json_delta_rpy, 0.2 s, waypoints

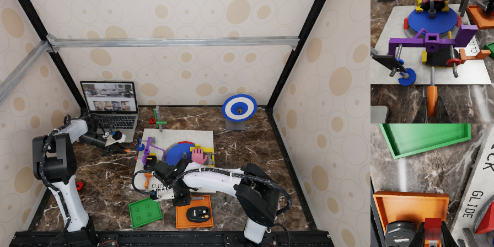R 152 -37 62, 1 1 -100, 100 10 2, 20. L 364 228 96, -1 -79 -62, -100 5 -4, 12. Camera -135 -54 879, 65 0 -76, -1 -100 0

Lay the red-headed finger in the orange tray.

{"right": {"position": {"x": -4.7, "y": -8.3, "z": -1.8}, "rotation": {"roll": -1.4, "pitch": 1.0, "yaw": 0.0}, "grip": 0.00}, "left": {"position": {"x": -0.1, "y": 0.0, "z": 0.0}, "grip": 0.00}}
